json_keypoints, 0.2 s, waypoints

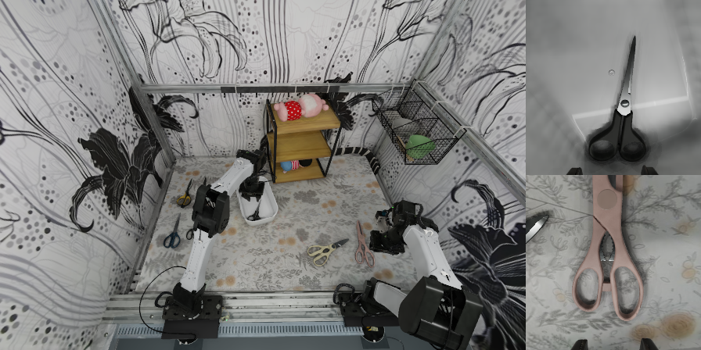R 167 -363 101, 11 2 -99, -15 -99 -4, 33. L 399 100 94, -5 -5 -100, -16 -99 6, 33. Camera -128 62 893, 64 -1 -77, -1 -100 -1
{"right": {"points": [153.6, -366.3, 220.6, 171.5, -337.1, 102.5, 163.3, -389.7, 100.3]}, "left": {"points": [405.0, 105.7, 213.3, 395.0, 73.9, 95.1, 403.4, 125.9, 92.2]}}

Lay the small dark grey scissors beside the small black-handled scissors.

{"right": {"points": [155.0, -367.2, 221.9, 173.1, -339.0, 103.6, 165.3, -392.1, 101.9]}, "left": {"points": [397.2, 99.2, 212.6, 386.2, 72.1, 93.2, 397.1, 124.4, 92.3]}}
